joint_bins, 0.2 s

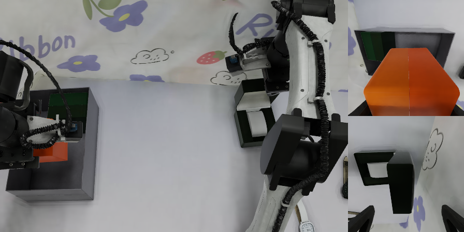R joints -7 121 124 -86 -2 -105, 428 -276 180, 13 2 -99, 98 14 13, 93. L joints -6 70 82 -88 -4 79, 216 220 244, 24 4 -97, -97 -9 -24, 77. Camera -12 -66 826, 44 2 -90, 4 -100 0

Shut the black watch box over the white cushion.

128 128 128 128 128 128 255 132 129 127 128 128 130 154
